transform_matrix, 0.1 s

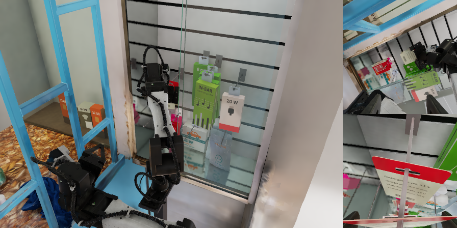R 77 -402 320, 13 -87 -48, -99 -14 -1, 94. L 122 9 299, 24 -97 3, -43 -8 90, 55. Camera -343 515 847, 33 -78 -53, -92 -39 0
right matrix: 0.062 -0.990 0.125 0.077 -0.477 -0.140 -0.868 -0.402 0.877 -0.006 -0.481 0.320; gripper: 0.094
left matrix: 0.868 -0.433 0.244 0.122 0.232 -0.081 -0.969 0.009 0.440 0.898 0.030 0.299; gripper: 0.055

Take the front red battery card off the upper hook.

right matrix: 0.065 -0.990 0.124 0.077 -0.476 -0.140 -0.868 -0.402 0.877 -0.003 -0.481 0.320; gripper: 0.091
left matrix: 0.868 -0.433 0.244 0.122 0.233 -0.081 -0.969 0.009 0.439 0.898 0.030 0.300; gripper: 0.054
